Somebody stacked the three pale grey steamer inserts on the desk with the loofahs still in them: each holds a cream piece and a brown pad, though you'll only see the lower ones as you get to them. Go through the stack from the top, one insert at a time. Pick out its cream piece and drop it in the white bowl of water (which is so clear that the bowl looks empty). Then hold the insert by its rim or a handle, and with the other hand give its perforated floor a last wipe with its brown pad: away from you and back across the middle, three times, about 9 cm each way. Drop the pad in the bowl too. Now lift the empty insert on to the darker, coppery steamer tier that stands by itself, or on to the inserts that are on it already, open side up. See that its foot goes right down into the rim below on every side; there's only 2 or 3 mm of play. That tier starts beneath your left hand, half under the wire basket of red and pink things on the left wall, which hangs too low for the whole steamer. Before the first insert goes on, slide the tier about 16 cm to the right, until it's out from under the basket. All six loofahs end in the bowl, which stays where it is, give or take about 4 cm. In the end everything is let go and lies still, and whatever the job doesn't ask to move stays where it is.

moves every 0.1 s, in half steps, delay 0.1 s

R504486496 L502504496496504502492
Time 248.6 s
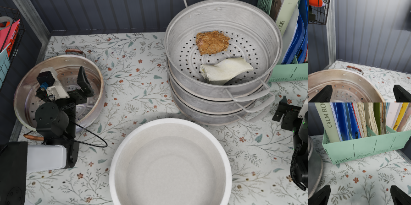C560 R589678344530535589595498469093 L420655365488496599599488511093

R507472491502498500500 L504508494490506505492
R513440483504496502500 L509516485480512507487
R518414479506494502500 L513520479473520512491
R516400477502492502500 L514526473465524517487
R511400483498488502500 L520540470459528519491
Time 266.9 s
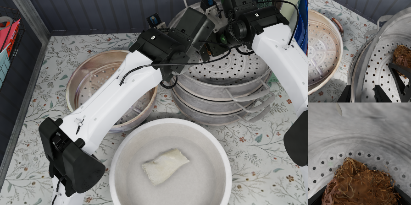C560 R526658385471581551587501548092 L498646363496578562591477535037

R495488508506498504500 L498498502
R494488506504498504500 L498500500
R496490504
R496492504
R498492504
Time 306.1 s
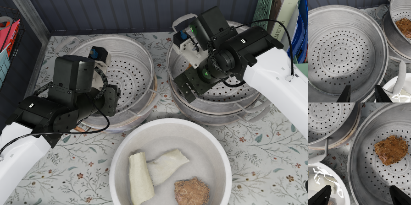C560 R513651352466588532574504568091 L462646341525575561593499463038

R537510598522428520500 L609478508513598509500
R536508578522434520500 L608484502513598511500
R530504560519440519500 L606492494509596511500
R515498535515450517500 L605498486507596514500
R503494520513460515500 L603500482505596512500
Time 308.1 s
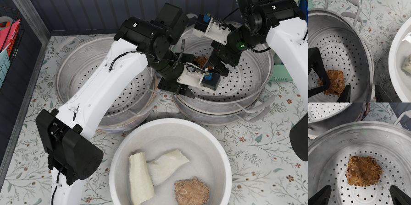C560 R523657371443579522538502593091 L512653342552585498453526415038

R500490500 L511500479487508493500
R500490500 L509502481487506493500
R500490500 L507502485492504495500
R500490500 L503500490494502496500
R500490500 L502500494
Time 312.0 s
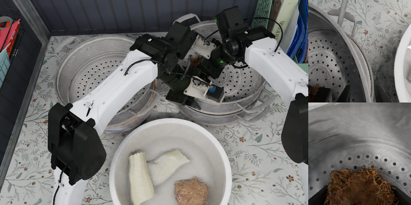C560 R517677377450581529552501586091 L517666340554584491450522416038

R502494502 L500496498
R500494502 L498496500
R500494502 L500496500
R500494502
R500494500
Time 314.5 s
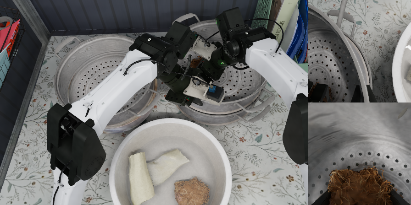C560 R518677374450582528551502586073 L516666340553584490451522416009

R556480442502504496490
R547486460506504498490
R536494475508502497490
R518506493508500499490
R508516501506500500490
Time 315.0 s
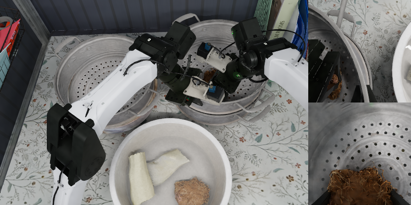C560 R527676362453584526553503585073 L516666340553584490451522416009

R505512508506500502490
R505504508506500502490
R505504508
R504502506
R504502504
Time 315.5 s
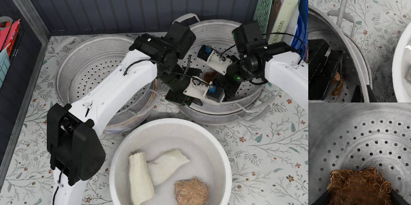C560 R527677363453584528553502585073 L516666340553584490451522416009

R504504502
R504504502
R504502502
R504502502
R504502500
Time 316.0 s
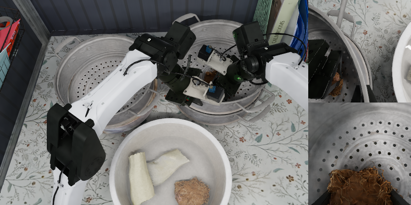C560 R527677363452583529553501585073 L516666340553584490450522416009

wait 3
R503502508
R503506518
R503508548500500502490
R504514576502500504490
R498522586
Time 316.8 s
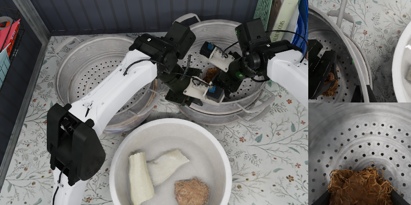C560 R529676370453582532554498584073 L516666340553584490450522416009

R494526583498498506490
R492526579496496506490
R493530573494496506490
R494534553492496507490
R494538532490496505490
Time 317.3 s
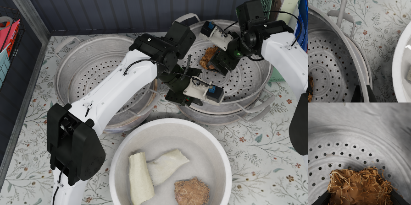C560 R530676388450579536555496584073 L516666340554584490450522416009

R491540493488496503490
R490540467488496499490
R489540433486496497490
R487534407484496495490
R490536388481498491490
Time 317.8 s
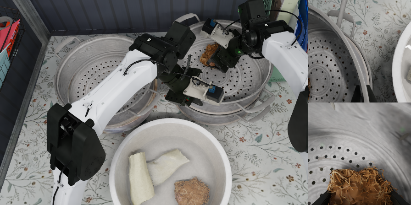C560 R530676386449577538554495584073 L516666340554584490450522416009

R483540383479498491490
R480538385481498489490
R480536393481500491490
R483536411481500491490
R487534427481502493490
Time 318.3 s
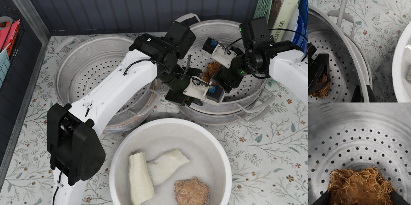C560 R529676369451579536553495584073 L516666340554584490450522416009

R490534467482502495490
R492534497484500497490
R494534531484500499490
R494536559486500501490
R493538571490500503490
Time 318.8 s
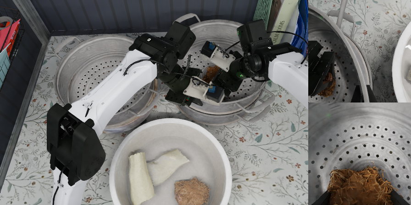C560 R528677371452581534553496584073 L516666340554584490450522416009

R501538574490500505490
R503540574492498503490
R505540574492498503490
R502542552490498503490
R498542530488498501490
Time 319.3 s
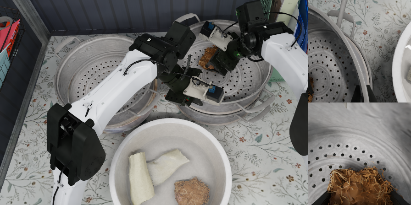C560 R529676389449578537554496584073 L516666340554584490450522416009

R495544490486498499490
R493544464486498497490
R493544430486498495490
R489540405483498493490
R490540386479498491490
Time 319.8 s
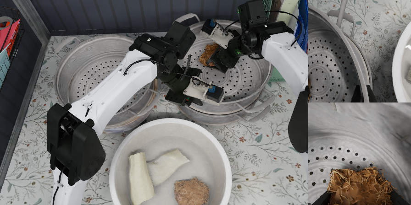C560 R530676386448576539554494584073 L516666340554584490450522416009

R488544385477498490490
R482542387479498489490
R482542389477500490490
R485540405477500492490
R486540423479500491490
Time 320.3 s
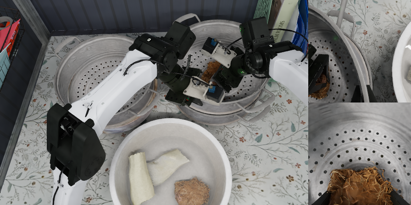C560 R529677369451579536553494584072 L516666340554584490450522416009

R491540465482500495490
R494538496482500497490
R494538531482500499490
R494542559484500501490
R495546573488500503490
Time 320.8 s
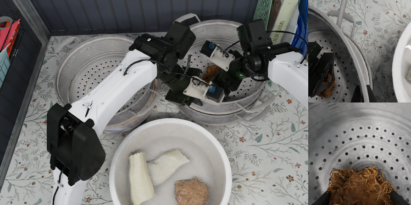C560 R528677371451580534553496585072 L516666340554584490450522416009

R503546574490500503490
R507546574490500503490
R507548574490500501490
R506548550488498501490
R502550524486498499490
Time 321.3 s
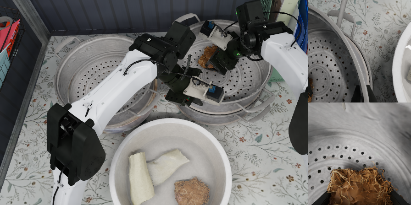C560 R528676388448577537554496584072 L516666340554584490450522416009

R498552476484498497490
R496550450486498495490
R494548420483498493490
R492544396479500491490
R494548390477500490490
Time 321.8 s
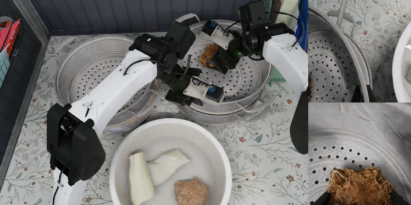C560 R530676385448576539554494584072 L516666340554584490450522416009

R489548409477500490490
R484548421477500490490
R485546427479500491490
R486544423477500492490
R486544423475500492490
